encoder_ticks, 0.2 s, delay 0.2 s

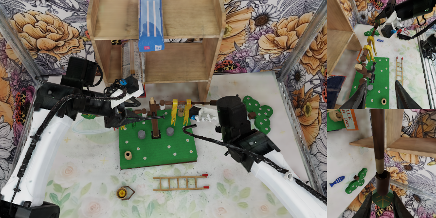R joints 26 83 73 -24 29 -74, 412 -198 273, 87 -13 -48, 48 -3 87, 33. L joints -15 104 118 -73 49 50, 354 75 335, 14 -82 -56, -99 -17 0, 45. Camera -8 14 926, 53 -2 -85, -2 -100 1
2344,2988,2874,1774,2376,1205,33,1876,3229,3393,1222,2606,2618,45

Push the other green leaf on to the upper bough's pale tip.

2331,2982,2866,1771,2364,1207,29,1876,3229,3393,1222,2606,2618,46
